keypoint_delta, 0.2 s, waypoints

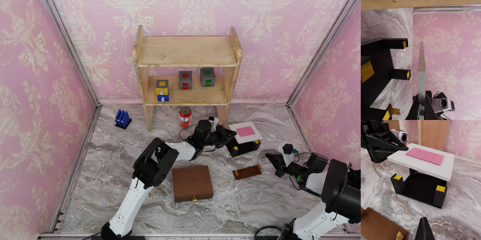R 388 804 455, -63 27 72, 76 1 66, 1. L 241 769 551, 94 15 31, 15 -99 3, 7. Camera 883, 0 77 64, 100 1 0

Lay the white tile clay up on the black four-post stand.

R500500500497500497503500503 L494515498498510503499496504
